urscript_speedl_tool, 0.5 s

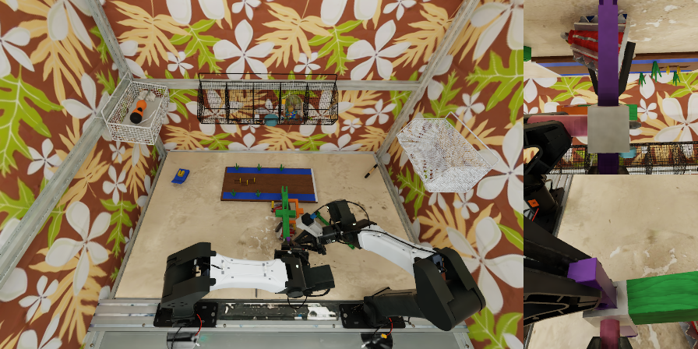R 127 757 308, -90 43 -10, 2 26 96, 11. L 94 728 299, 1 50 87, -100 -3 3, 12. Camera 874, 1 78 63, 100 -1 0

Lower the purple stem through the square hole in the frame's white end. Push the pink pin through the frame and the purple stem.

speedl(in_tool([0.001, -0.001, -0.001, 0.00, 0.01, 0.00]), a=5) # right
rq_move(173) # right
speedl(in_tool([-0.001, 0.003, 0.003, -0.01, 0.01, -0.01]), a=5) # left
rq_move(255) # left
